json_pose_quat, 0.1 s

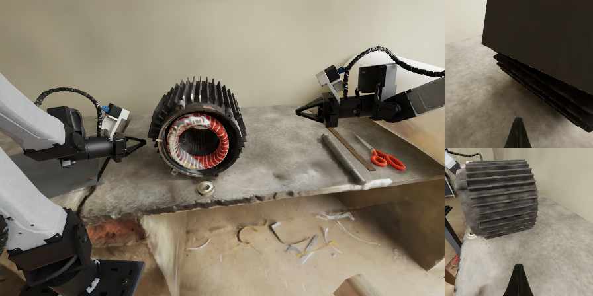R 391 -78 161, 19 96 -19, 98 -20 -2, 0. L 337 391 88, 67 -66 -33, -67 -73 12, 0. Camera -136 112 417, 80 6 -59, 5 -100 -3
{"right": {"position": [0.391, -0.078, 0.161], "rotation": [0.410, -0.601, -0.484, -0.486], "gripper": 0.000}, "left": {"position": [0.337, 0.391, 0.088], "rotation": [0.253, 0.771, -0.262, 0.522], "gripper": 0.000}}

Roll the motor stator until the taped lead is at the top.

{"right": {"position": [0.391, -0.078, 0.162]}, "left": {"position": [0.346, 0.389, 0.105], "rotation": [0.228, 0.740, -0.297, 0.558]}}
